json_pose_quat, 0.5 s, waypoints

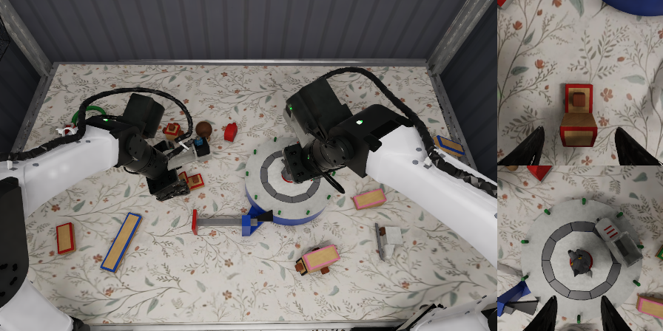R 322 -113 143, 36 14 -92, 34 -94 -1, 42. L 339 141 47, 14 -37 -92, -94 -34 0, 68. Camera 3 4 709, 49 -2 -87, -1 -100 2
{"right": {"position": [0.322, -0.113, 0.143], "rotation": [0.037, -0.965, -0.170, -0.194], "gripper": 0.042}, "left": {"position": [0.339, 0.141, 0.047], "rotation": [0.114, 0.802, -0.561, 0.167], "gripper": 0.068}}

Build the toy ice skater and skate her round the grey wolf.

{"right": {"position": [0.323, -0.113, 0.143], "gripper": 0.043}, "left": {"position": [0.341, 0.139, 0.035], "rotation": [0.113, 0.802, -0.566, 0.158]}}
